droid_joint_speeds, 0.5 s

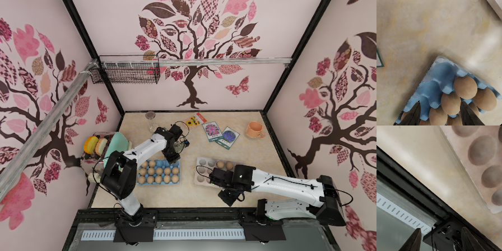R joints 68 70 53 -73 0 24, 67 -138 124, 0 0 -100, 70 -71 0, 49. L joints -31 98 73 -59 1 26, 280 138 101, 9 -5 -99, -83 -55 -5, 50. Camera -131 43 888, 64 0 -77, -1 -100 -1

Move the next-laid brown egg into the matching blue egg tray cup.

[0.00, 0.00, 0.00, 0.00, 0.00, 0.00, 0.48, -0.33, 0.35, 0.45, -0.12, 0.00, -0.32, 0.48]
